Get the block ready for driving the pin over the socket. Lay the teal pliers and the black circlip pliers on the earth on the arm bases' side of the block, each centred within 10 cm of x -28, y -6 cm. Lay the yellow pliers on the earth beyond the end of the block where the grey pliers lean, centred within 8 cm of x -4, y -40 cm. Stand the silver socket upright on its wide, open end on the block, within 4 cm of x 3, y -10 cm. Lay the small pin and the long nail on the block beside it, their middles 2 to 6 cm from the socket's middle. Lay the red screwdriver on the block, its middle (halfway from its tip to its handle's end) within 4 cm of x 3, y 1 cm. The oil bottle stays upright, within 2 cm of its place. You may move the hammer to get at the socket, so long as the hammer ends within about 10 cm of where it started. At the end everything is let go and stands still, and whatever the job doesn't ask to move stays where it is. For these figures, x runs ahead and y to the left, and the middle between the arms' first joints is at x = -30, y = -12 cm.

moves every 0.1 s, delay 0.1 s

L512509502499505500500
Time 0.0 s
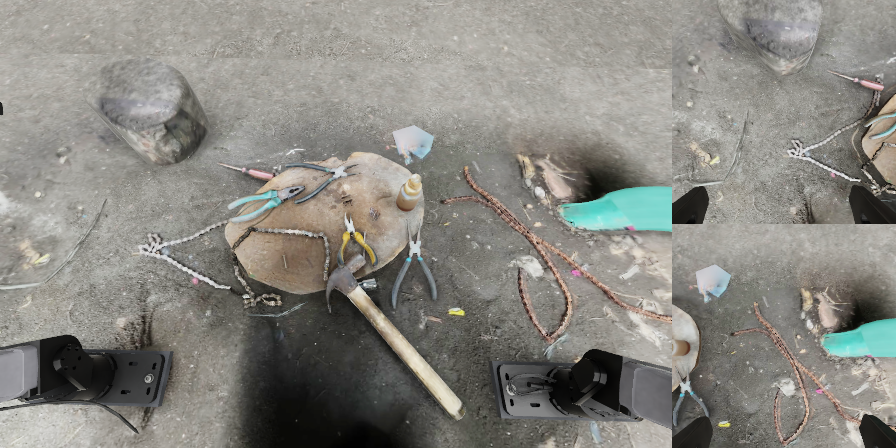C566 R603557311501586551600500498092 L396559316501589546600499498092

L524519504498510501500
L527520504498512501500
L528517506500513502500
L528514507503513502500
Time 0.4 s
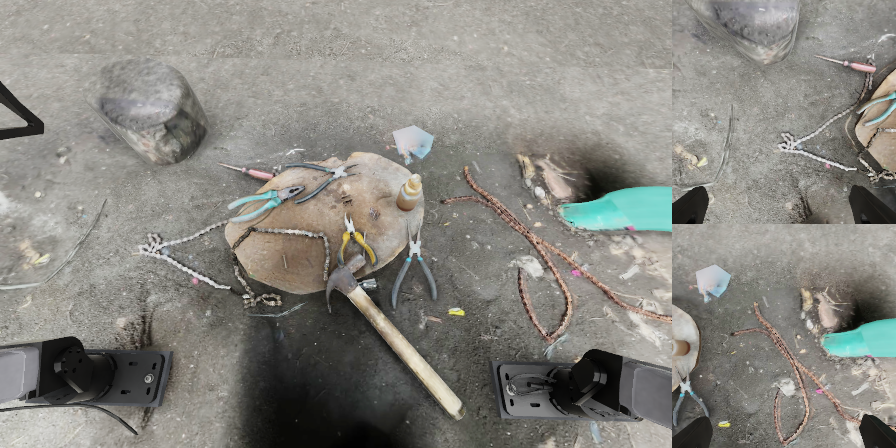C566 R603557311501586551600500498092 L403567316506592540599498488092

L533518508502515503500
L534519508502516503500
L533517509503516503500
L532519510503516503500
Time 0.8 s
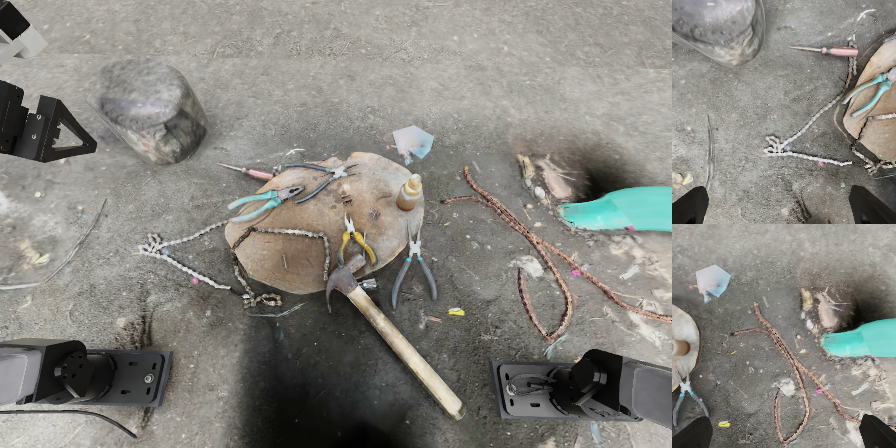C566 R603557311501586551600500498092 L414575317512593535596498473092

L533521510502516503491
L534523512501517504491
L534525512501517504495
L534526512501517504493
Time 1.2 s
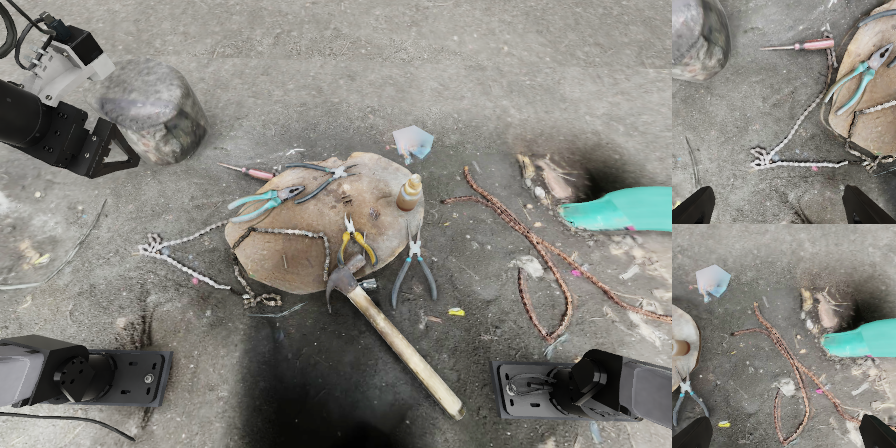C566 R603557311501586551600500498092 L425583318515594532590500457084

L534525511501517504493
L535524512501517504500
L535525512501517504492
L535527511501518504492
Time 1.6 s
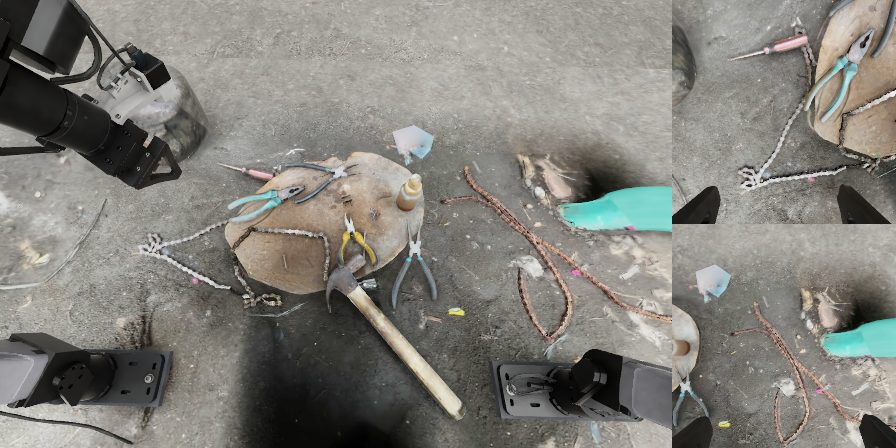C566 R603557311501586551600500498092 L436591320517595526582501442075

L535527510502518504500
L536527509502518504493
L536527509503518503493
L536527510503518503500
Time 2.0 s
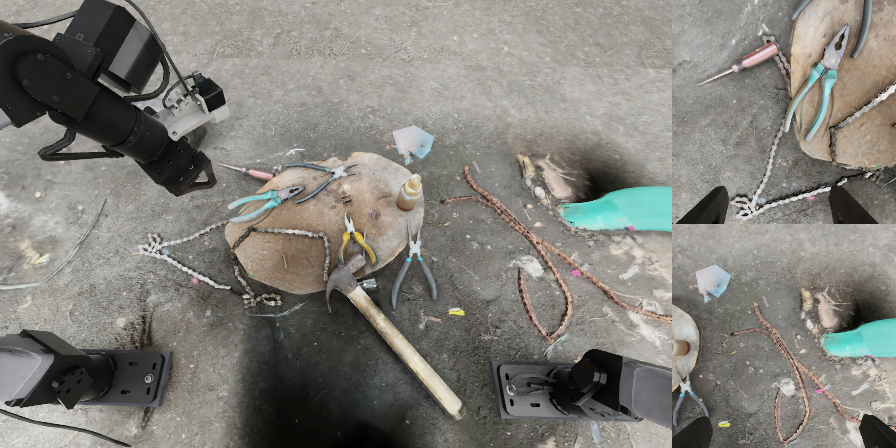C566 R603557311501586551600500498092 L448600321518596522570503429065

L535528510502518504500
L533527509501517505500
L530522509501516504500
L526512511503514503500
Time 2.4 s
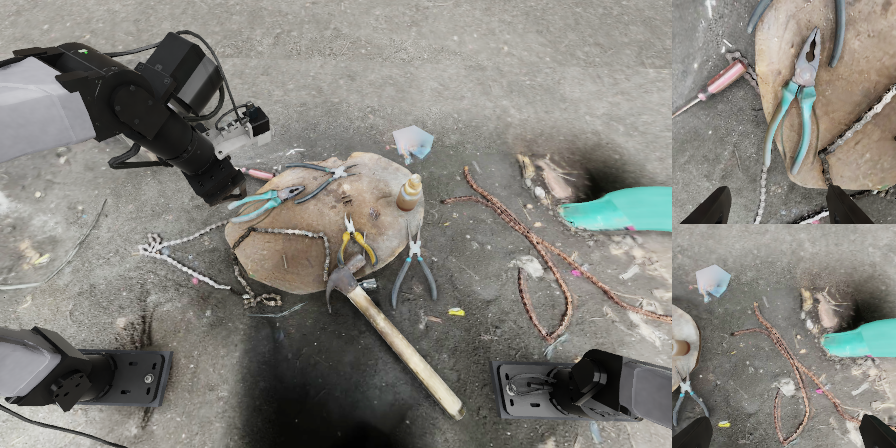C566 R603557311501586551600500498092 L457612322517597516558503418063

L521505512504512501500
L517504511503510501500
L513506509502509502500
L511506508501508502500
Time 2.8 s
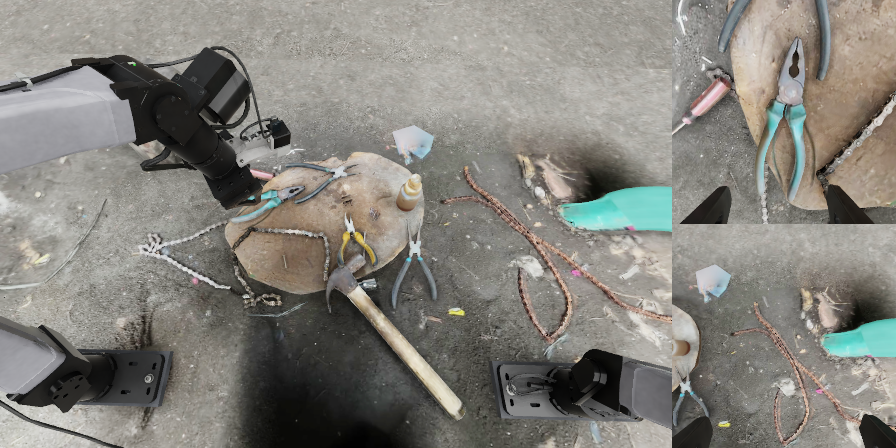C566 R603557311501586551600500498092 L462617323516598514550504413063

L511504506501507502500
L510502506501507502500
L510502506501507501500
L509503505501507502500
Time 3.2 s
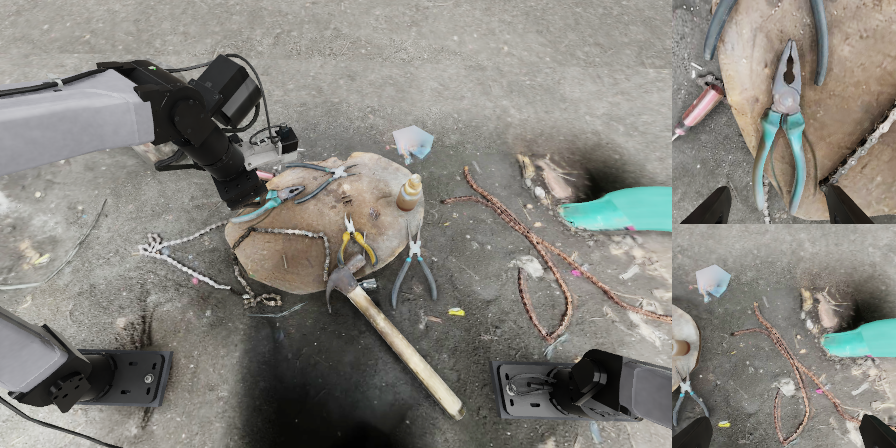C566 R603557311501586551600500498092 L463620323515598511546504411063

L508502505501506501500
L508499505502505501500
L507496505502504500500
L507495505502503500500
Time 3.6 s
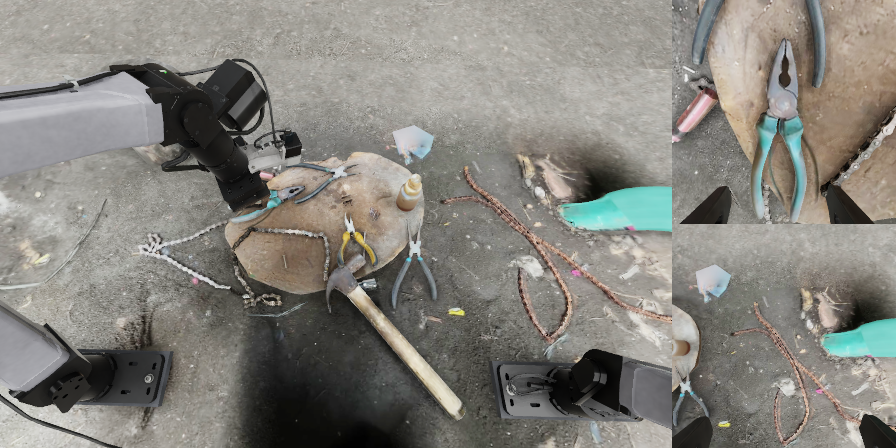C566 R603557311501586551600500498092 L464622323514599510543503410063

L507495505502503500500
L507495505502503500500
L505497503
hold
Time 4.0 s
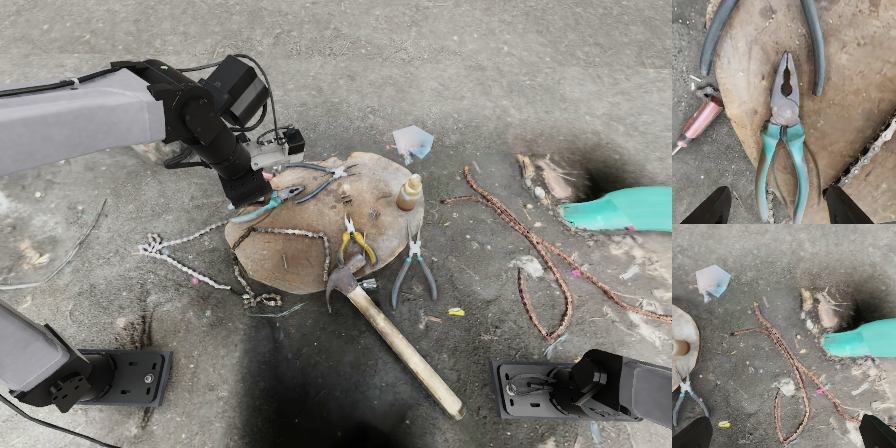C566 R603557311501586551600500498092 L465620325515598512541505409063

hold
hold
hold
hold
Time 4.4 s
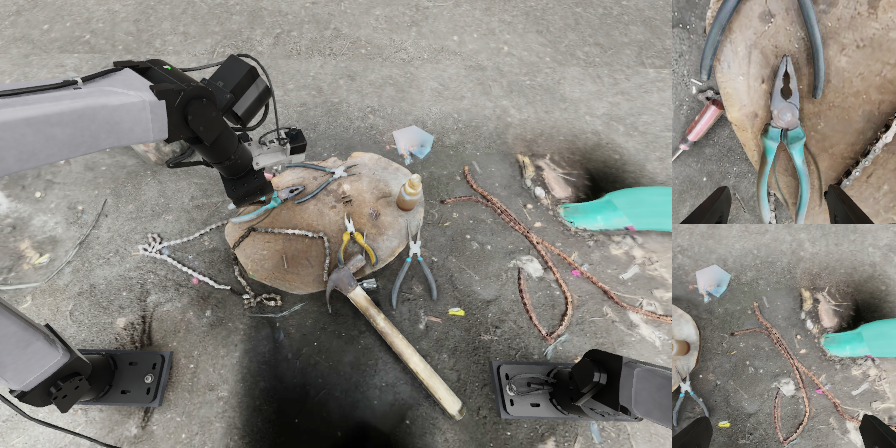C566 R603557311501586551600500498092 L466621325514598512540505409063

hold
L499510499498498501500
L499519499496497502500
L499519499496497502500
L499520500496497502500
L500516501497496502500
L501514502498496501500
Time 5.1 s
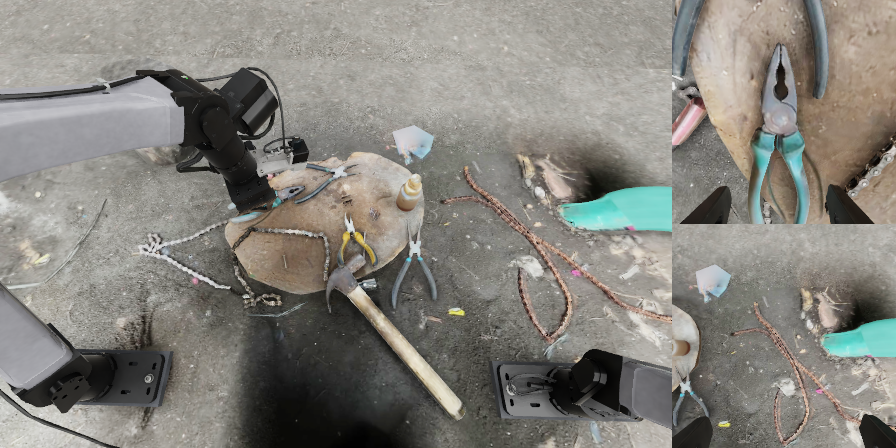C566 R603557311501586551600500498092 L465627324511599507540502408063

L501513503498496501500
L502511503499497501500
L502509503499497500500
L502507503499497500500
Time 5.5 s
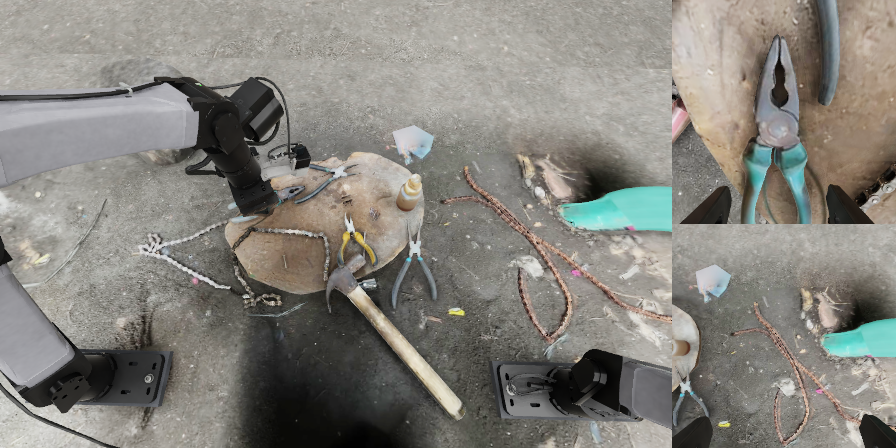C566 R603557311501586551600500498092 L465631324508600504541500409063

L502507502499497500500
L502507502499497500500
L501508501499497500500
L501507501499497500500
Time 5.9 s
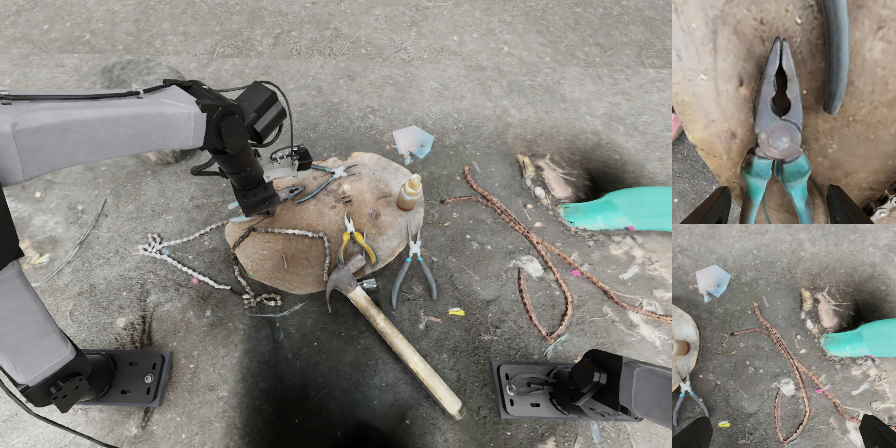C566 R603557311501586551600500498092 L465633324507600502541499409063

L501504502
L501502502501497499500
L501502502500497499500
L501502501
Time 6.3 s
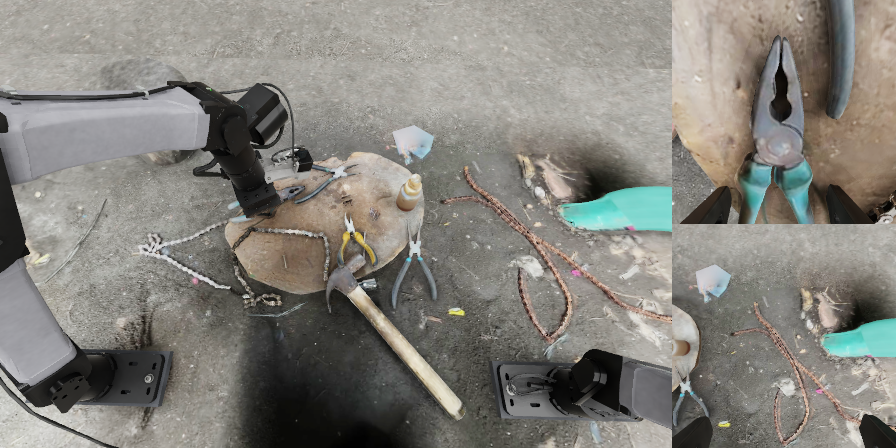C566 R603557311501586551600500498092 L465634324506600502541499409063

L500502501
L500502501
L500502501
L499502500
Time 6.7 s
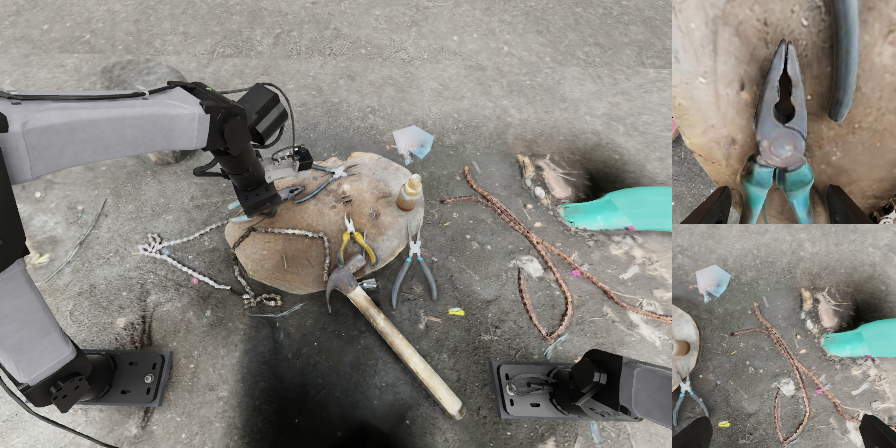C566 R603557311501586551600500498092 L465634325507600502543499410063

L499502500
L499502500
L499502500
L500502499
L500502499
L500502499500500500460
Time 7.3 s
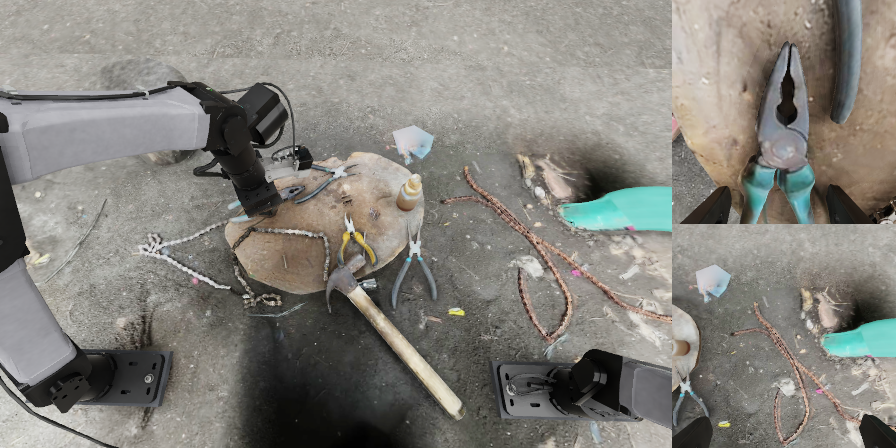C566 R603557311501586551600500498092 L465634325507600502543499410063

L499502499500500500460
L499502498499500501460
L498502498499500501460
L498502498499500501460
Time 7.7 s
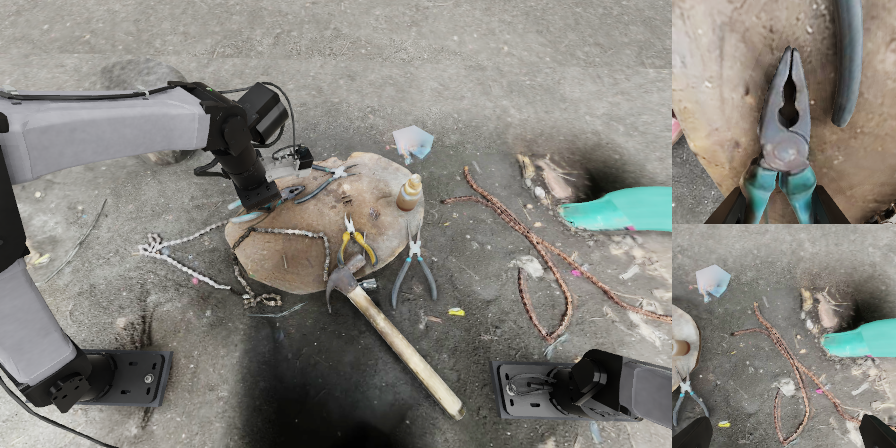C566 R603557311501586551600500498092 L466634325507600503543499410043

L498502498499500501460
L499496498501500500490
L499489498502500499490
L499475498505500497490
L499460499509500494490
L499446496512500492490
L503433496515501489490
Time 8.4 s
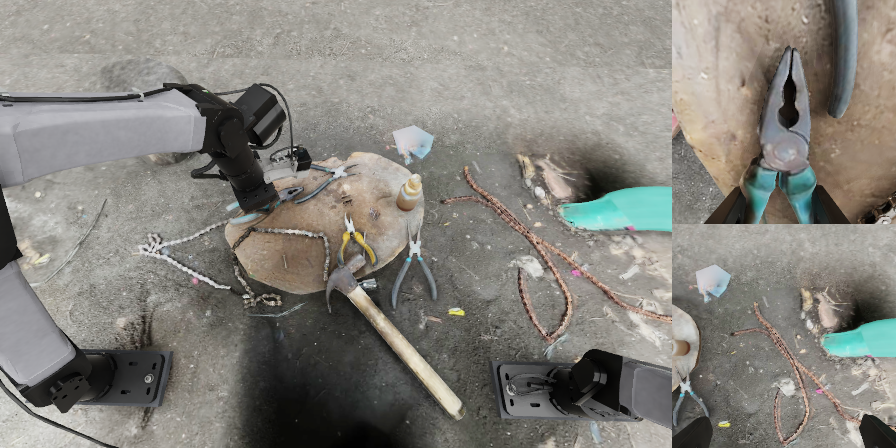C566 R603557311501586551600500498092 L465633324508600504543500410043

L507429498517501488490
R489507500499499500500 L510442485514503489490
R477514500497499500500 L511457471511505491490
R469519500496499501500 L511468460508507493490
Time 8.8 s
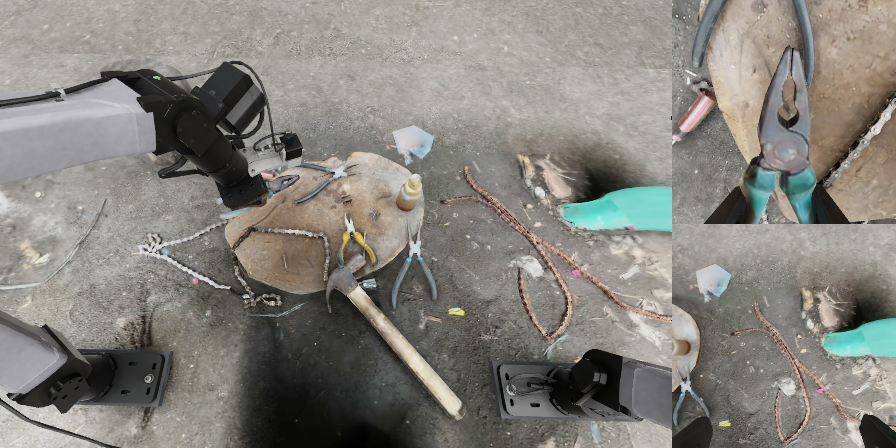C566 R601558311500587549600501499092 L465620320516598513542506409043

R466518500498500500500 L512472460507507492490
R468516501500502500500 L513471465508506491490
R467516501500503500500 L514473467508505490490
R477509501502504500500 L513474477508504491490
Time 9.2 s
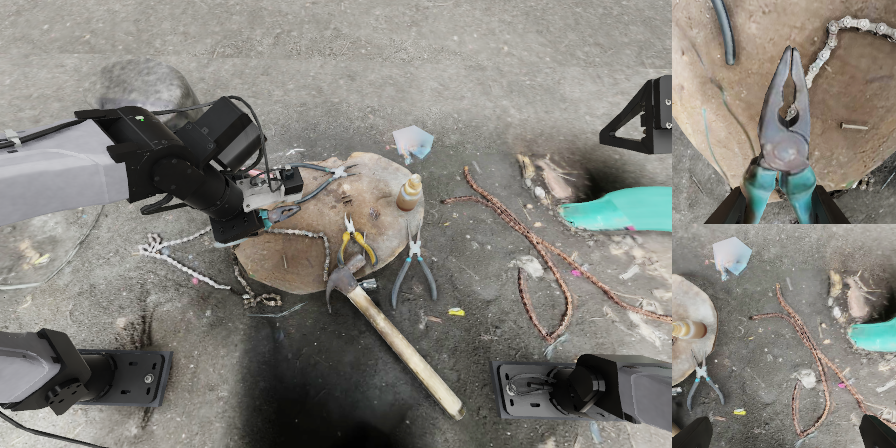C566 R588567311496591542600502505092 L466618305518598512534505406043

R477510502502504500500 L514475476507504490490
R475512502502504499500 L514476474507504490490
R467516502500503500500 L514477467507505489490
R476512503501503500500 L513477475507504490490
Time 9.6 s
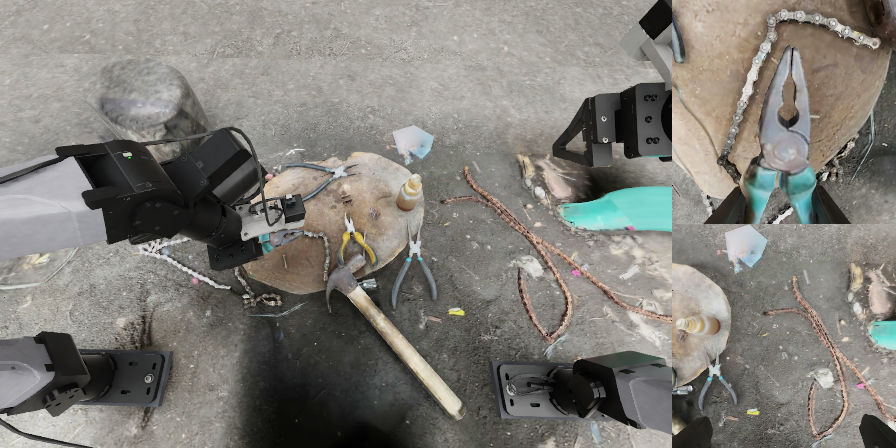C566 R578572311495592539600502507092 L468618294521597511528505404043

R477514505500504500487 L513477476506503489490
R474519505499504499487 L514477475506503488490
R466524505497502499493 L515478467505504488490
R474520504498503499500 L514478475505503488490
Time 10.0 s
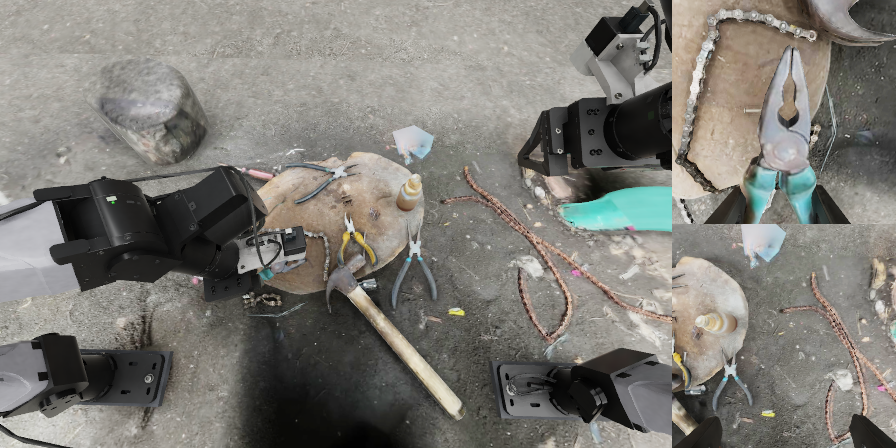C566 R568577310494593537600503508080 L469617283524597510522504403043

R475519505499503500487 L514478476505503488490
R473519505499503500487 L515479474504503487490
R466523504498502499493 L516479465503505487490
R473520504498502499500 L515479474503503487490
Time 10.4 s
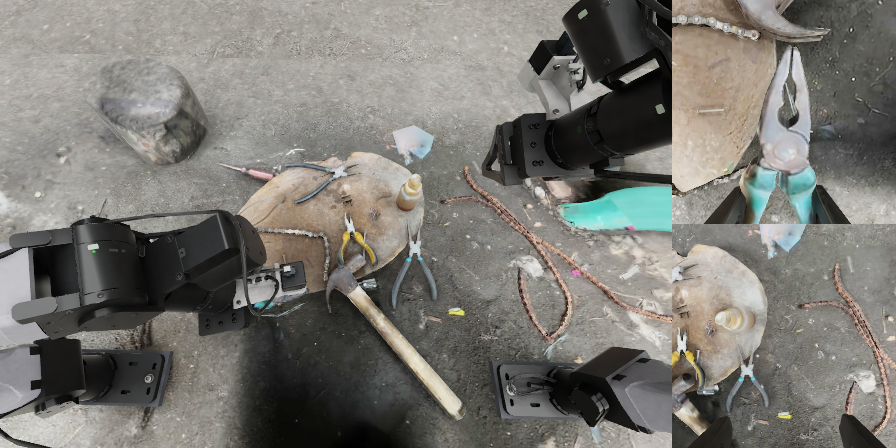C566 R558583311493594534600504509067 L470617272527596508516504401043

R474521504498502499486 L515479475502502487490
R473520504498503499486 L516479472501502486490
R466524503498501499493 L517479464501504486490
R472520503 L516479473501503487490
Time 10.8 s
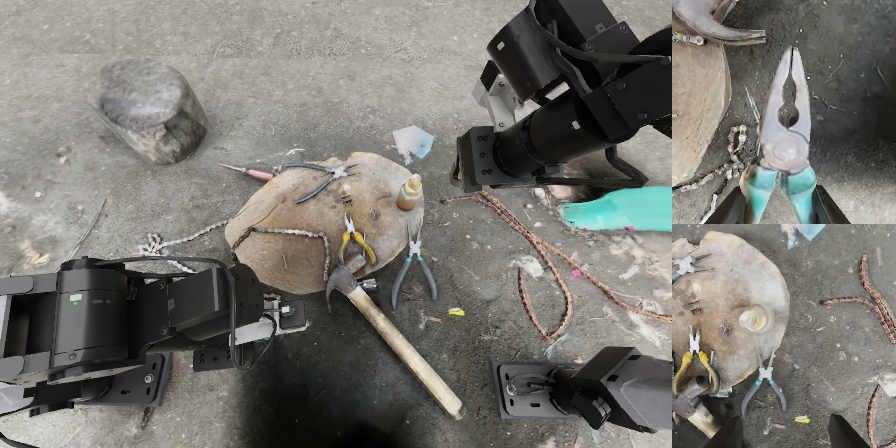C566 R548590311493595529599504510054 L472617261531595505510502401043

R472517505500502500487 L517479474500502487490
R471517505500502501487 L517480472499502487490
R464521505498501500493 L518480464499504487490
R470515505 L517480471498503487490
